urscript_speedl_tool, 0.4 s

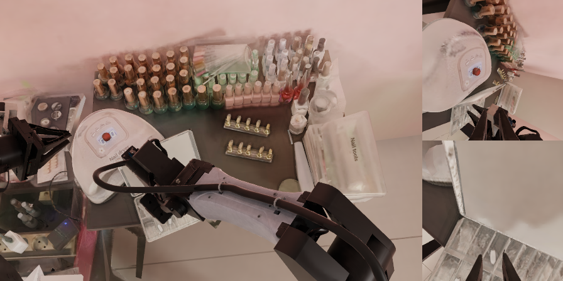R -104 789 267, -31 91 26, 65 0 76, 20. L -277 657 334, 64 53 55, 39 -85 36, 12. Camera 823, 0 89 45, 100 0 0

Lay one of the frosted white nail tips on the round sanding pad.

speedl(in_tool([-0.009, 0.002, 0.011, 0.00, -0.03, -0.02]), a=5) # right
rq_move(200) # right
speedl(in_tool([0.000, 0.000, 0.000, 0.00, 0.00, 0.00]), a=5) # left
rq_move(221) # left
